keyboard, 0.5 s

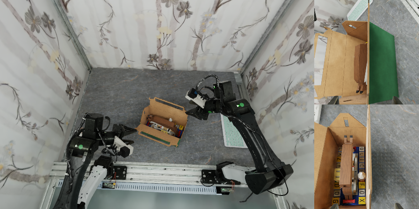R 157 689 382, -68 66 31, 39 -3 92, 56. L -112 717 250, 83 51 24, -27 73 -63, 55. Camera 974, 0 86 50, 100 0 0

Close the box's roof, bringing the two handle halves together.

R> x1
